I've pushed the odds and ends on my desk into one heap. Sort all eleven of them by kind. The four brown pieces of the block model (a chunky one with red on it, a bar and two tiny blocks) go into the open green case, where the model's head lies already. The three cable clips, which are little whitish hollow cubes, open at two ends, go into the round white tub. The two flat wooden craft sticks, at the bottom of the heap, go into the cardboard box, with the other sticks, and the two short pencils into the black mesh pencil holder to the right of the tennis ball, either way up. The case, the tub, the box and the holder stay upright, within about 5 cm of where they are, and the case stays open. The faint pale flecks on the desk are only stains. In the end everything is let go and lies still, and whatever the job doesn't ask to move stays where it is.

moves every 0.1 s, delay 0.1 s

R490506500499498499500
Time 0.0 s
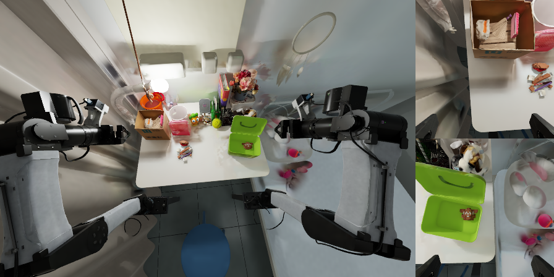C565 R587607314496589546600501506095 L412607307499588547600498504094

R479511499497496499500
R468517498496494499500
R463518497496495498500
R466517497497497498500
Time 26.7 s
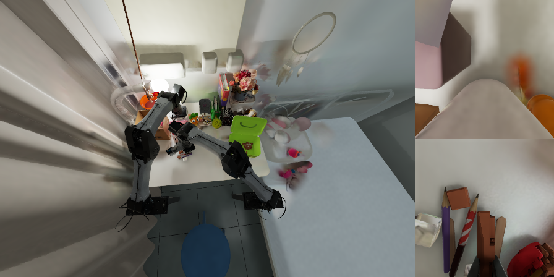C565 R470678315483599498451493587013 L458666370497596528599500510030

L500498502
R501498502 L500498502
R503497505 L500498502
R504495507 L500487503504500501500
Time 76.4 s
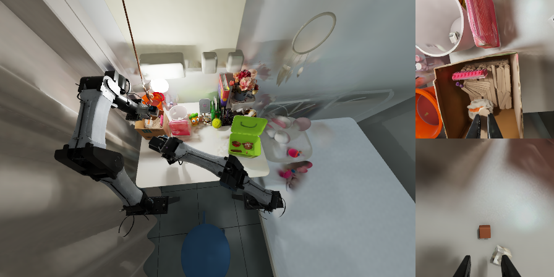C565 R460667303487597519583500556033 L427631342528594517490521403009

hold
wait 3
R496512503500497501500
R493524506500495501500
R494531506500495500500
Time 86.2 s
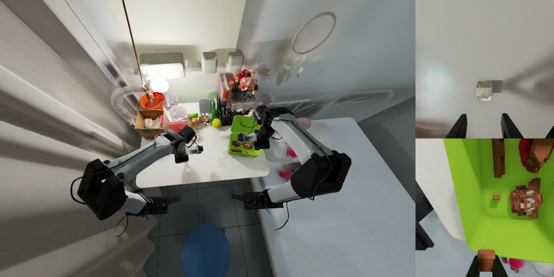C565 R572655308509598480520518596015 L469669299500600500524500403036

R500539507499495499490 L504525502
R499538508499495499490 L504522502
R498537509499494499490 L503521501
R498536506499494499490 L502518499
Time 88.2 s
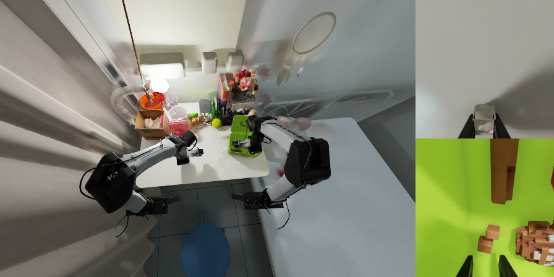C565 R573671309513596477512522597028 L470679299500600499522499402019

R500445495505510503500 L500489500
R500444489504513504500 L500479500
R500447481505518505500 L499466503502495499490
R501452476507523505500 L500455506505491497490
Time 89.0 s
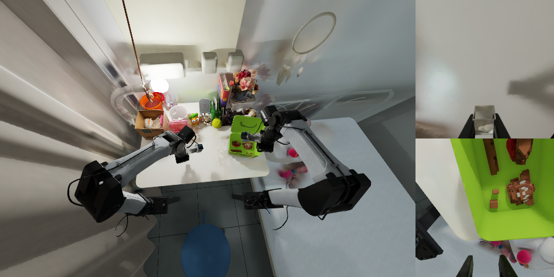C565 R572646305503600492535507593028 L471667301504600505532503405019

R499486485503516504500 L490469524513471495490
R499492490501511503500 L491465530514470494490
R499495494500507503500 L494460537515471494490
R499495495500506502500 L495455542515472494490
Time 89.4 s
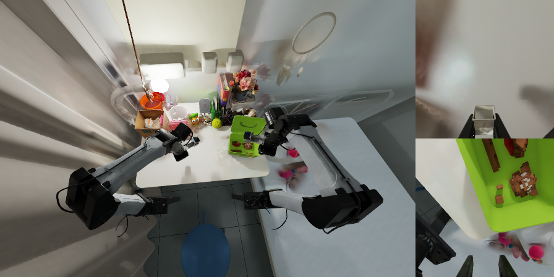C565 R572643301500600494546505589028 L469661305506599513555507417019

R500495496500505502500 L495460535513477495490
R500495496500505502500 L493463534511479496490
R500495497501504502500 L491466533509480497490
R499495498501502501500 L492464536508479497490
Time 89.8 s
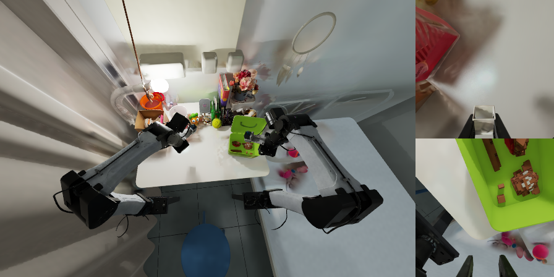C565 R572643300499600493549506587028 L470649316508596525572512432019

R499496499 L491465540509479497490
L490467540508479497490
L489469539508479498490
L488471541508478498490
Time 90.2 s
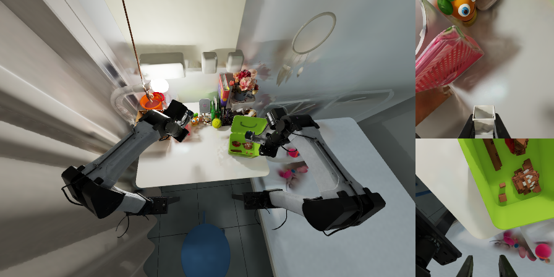C565 R572642300498600494550506586028 L470641327508594532582512444019

L487474543508477498490
L486478540508478498490
L484483542508477498490
L483487543509477498490
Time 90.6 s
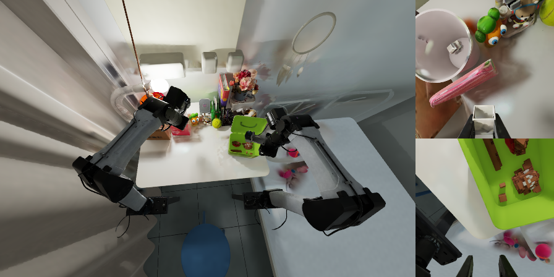C565 R572642300498600494550506586028 L469635339505592539591511461019

L484488541509479499490
L482493543509478499490
L481496545510477499490
L481497543510478499490
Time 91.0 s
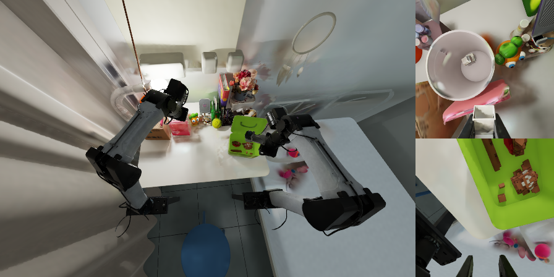C565 R572642300498600494550506586028 L466634351500590543597510477019

L480499542510479499490
L482496539511481499490
L484493537511483499490
L485492533511485499490
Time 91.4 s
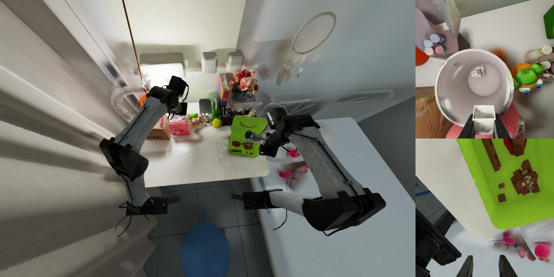C565 R572642300498600494550506586028 L463638361494589546599510493019

L487491528510487500490
L487491524509488500490
L488491522509489500490
L487491520508490501490
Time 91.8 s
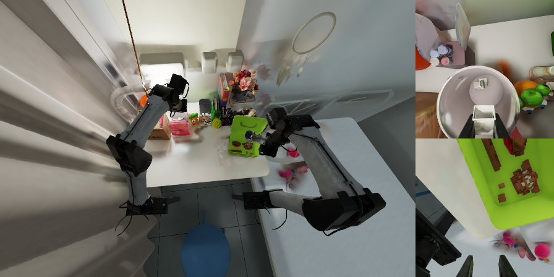C565 R572642300498600494550506586028 L462639366492587548600508502019

L486492520508490501490
L487491520508490501490
L487492519507491501490
L488491516507492501490
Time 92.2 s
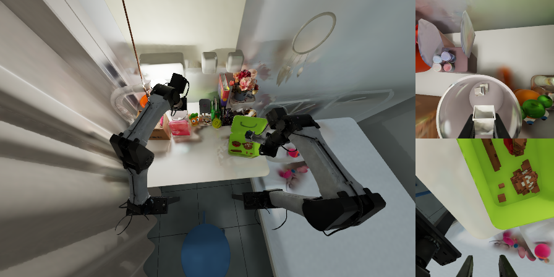C565 R572642300498600494550506586028 L461639370490586550599508507019

L488491512506493501490
L488492509505494502490
L488491509505494502490
L488491509505495502490
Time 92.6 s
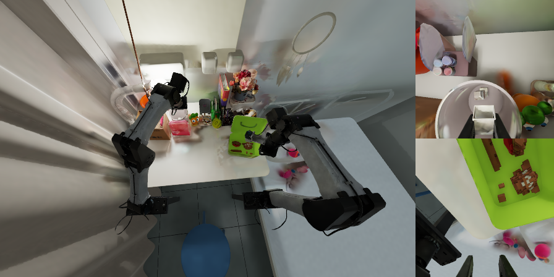C565 R572642300498600494550506586028 L461639371489586551599507509019

L489492509505495502490
L490493507504496502490
L494494506504497501490
L498495505503498500490
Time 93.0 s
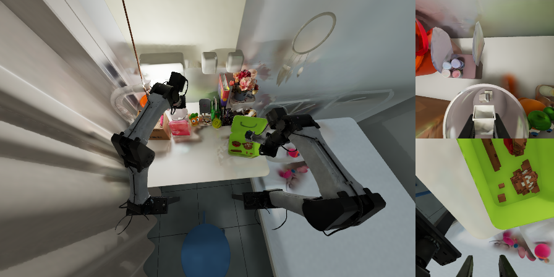C565 R572642300498600494550506586028 L458638372486584552599509513019

L501497503
L501498501
hold
L501502500
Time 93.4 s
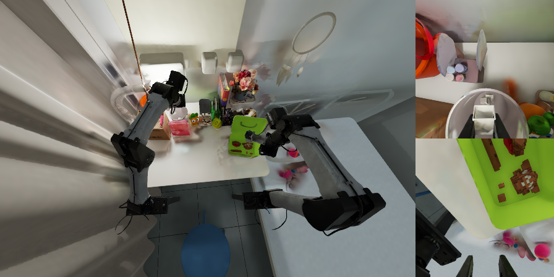C565 R572642300498600494550506586028 L458637373485583554599508515019

L501502499
L501502499
L501502499
L501502499
L501502499
L501502499
L501502499
L501512498496501499490
L501523497493502498490
L501537496489503496490
L500548495486503495490
L500538496489503495490
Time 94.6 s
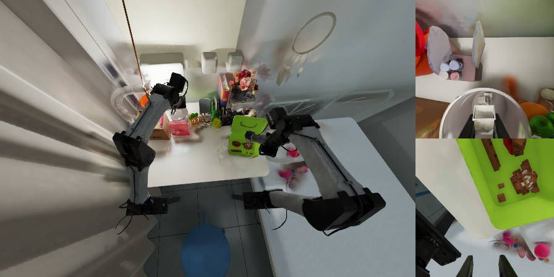C565 R572642300498600494550506586028 L458642373487586550599507514019

L502538495488503495490
L504538495488504494490
L504528496491504495490
L503527495491504495490
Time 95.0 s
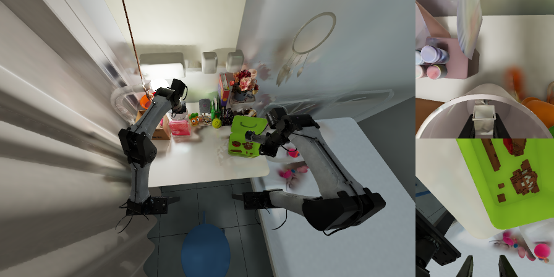C565 R572642300498600494550506586028 L458655372491591539599505512019

L502522495492504495490
L502522495492504496490
L502525495491504497490
L502518495493504498490
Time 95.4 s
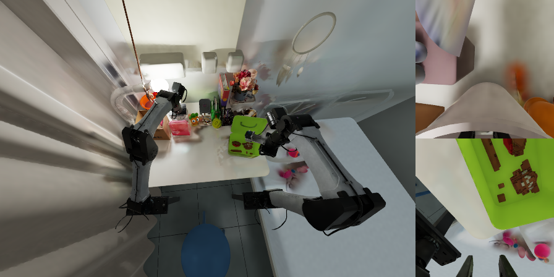C565 R572642300498600494550506586028 L458663372495594533599502511019

L502508496496503498490
L501498496498503498490
L500498496498503499490
L500498496498503499490
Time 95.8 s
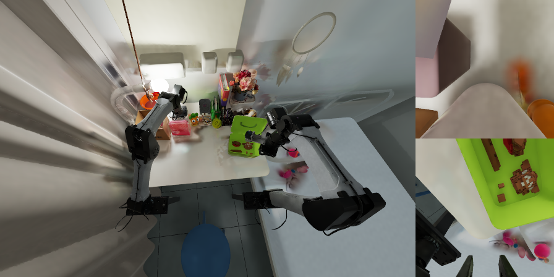C565 R572642300498600494550506586028 L458667372496595530599501510019

L500498496498503499490
L500498496
L500498496
L499497497499501500514
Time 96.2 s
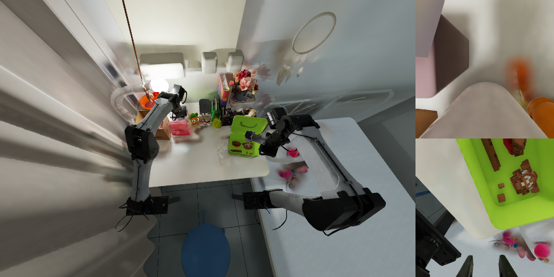C565 R572642300498600494550506586028 L458667371498596529600500508019

L499497498500500500514
L499497499500500500512
L499497499
L499497499
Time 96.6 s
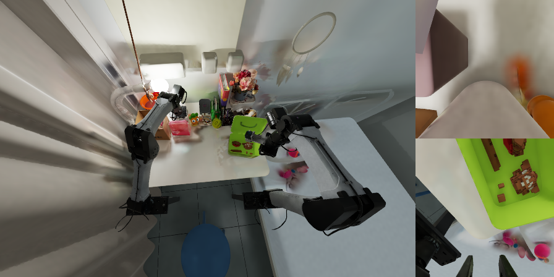C565 R572642300498600494550506586028 L459667371498596529600500508031

L499497500
L499497500
L499497500
L499484501504499502500
L499471502507498503500
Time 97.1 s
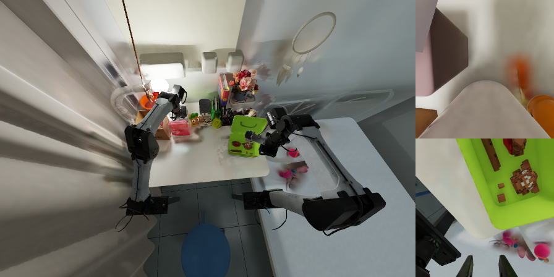C565 R572642300498600494550506586028 L458667370498596528600500508031

L500452504512498505500
L501436507517497506500
L502427508520497506500
L504423509521496506500
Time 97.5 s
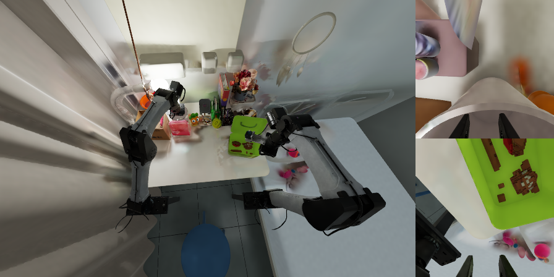C565 R572642300498600494550506586028 L456656371493594535600504509031

L509439494516498505519
L512456478511500504519
L513473466506501504510
L513480465504500501500
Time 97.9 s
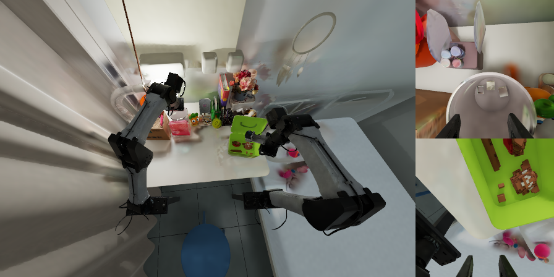C565 R572642300498600494550506586028 L457640366489589545599508509050

L513483468504499499500
L511487466503499497500
L509490475503498497500
L507488476503497495500
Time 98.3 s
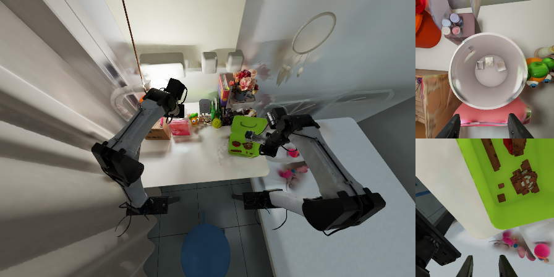C565 R572642300498600494550506586028 L459636352489589543599509506050

L507489478502496494500
L506492475500496494500
L508492477500497494500
L508495480500498494500
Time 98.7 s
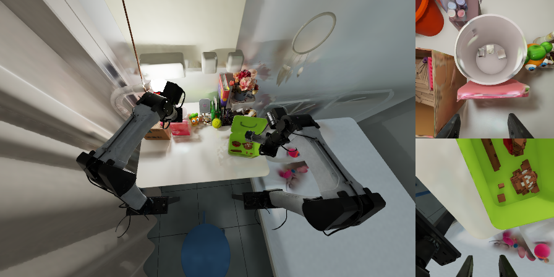C565 R572642300498600494550506586028 L459633344491590543599506508050

L508497483499498495500
L508498486499498495500
L508498489500498496500
L508499489500498496500
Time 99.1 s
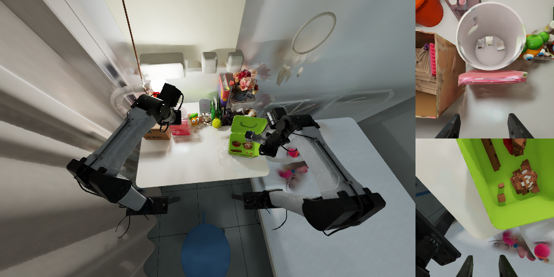C565 R572642300498600494550506586028 L459631339493591541599504509050

L507499489500498496500
L507498490500499496500
L507498490500499496500
L508498493500499497500
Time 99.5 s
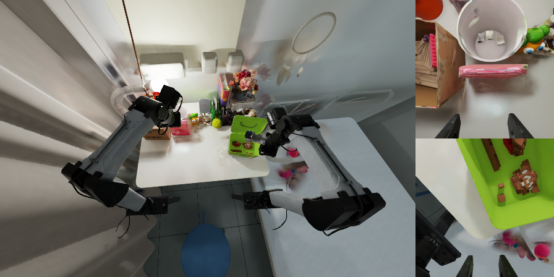C565 R572642300498600494550506586028 L459631336494591540599502510050

L508499496
L508500498
L508500499
L508500500
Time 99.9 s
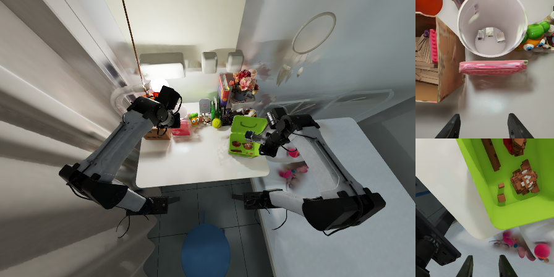C565 R572642300498600494550506586028 L459631335494592539599502511050

L507500500
L505500501
L502499502
L501498503
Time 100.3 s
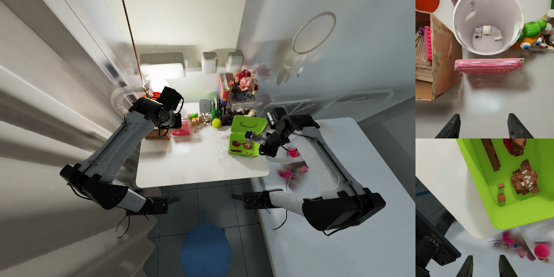C565 R572642300498600494550506586028 L460631334495592539599500511050

L501498502
L500499501
L500499501
hold
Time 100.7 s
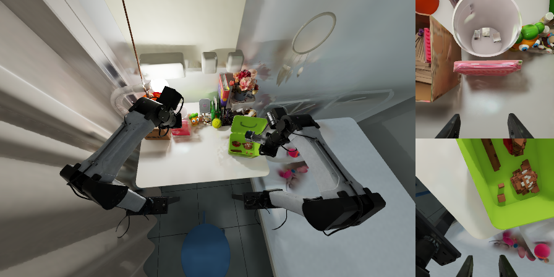C565 R572642300498600494550506586028 L461631335496591540599500511050

hold
hold
hold
hold
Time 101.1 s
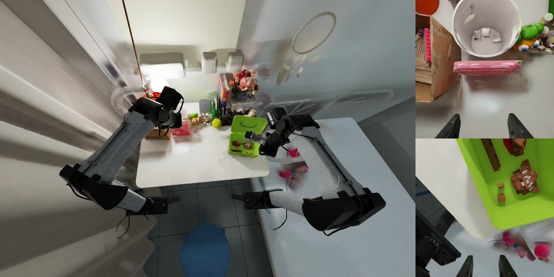C565 R572642300498600494550506586028 L461631335496591540599499511050

hold
hold
hold
hold
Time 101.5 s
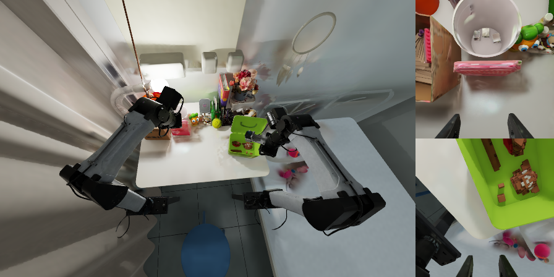C565 R572642300498600494550506586028 L461631335496591540599499511050

hold
hold
hold
hold
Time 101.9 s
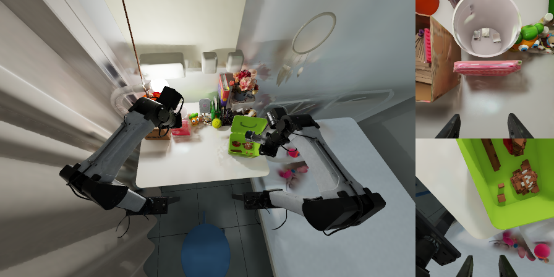C565 R572642300498600494550506586028 L461631335496591540599499511050

done
